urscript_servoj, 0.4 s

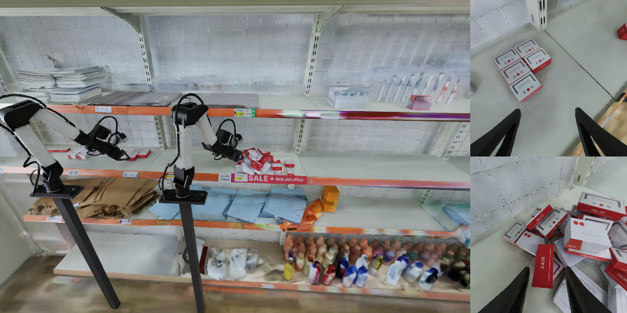R joints -31 99 33 31 10 6, 337 -549 57, 60 -57 -56, -68 -73 0, 53. L joints -32 82 28 8 5 2, 284 114 60, 54 -45 -71, -60 -80 4, 79. Camera -758 -599 666, 87 6 -49, 7 -100 0
servoj([-0.5488, 1.7348, 0.5742, 0.5488, 0.1683, 0.1125]) # right
rq_move(113) # right
servoj([-0.5613, 1.4226, 0.4888, 0.1403, 0.0859, 0.0355]) # left
rq_move(42) # left

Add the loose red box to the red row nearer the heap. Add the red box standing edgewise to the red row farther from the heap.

servoj([-0.5485, 1.7588, 0.5950, 0.5285, 0.1519, 0.1046]) # right
rq_move(112) # right
servoj([-0.7506, 1.5487, 0.6080, 0.2227, -0.0739, -0.0769]) # left
rq_move(39) # left
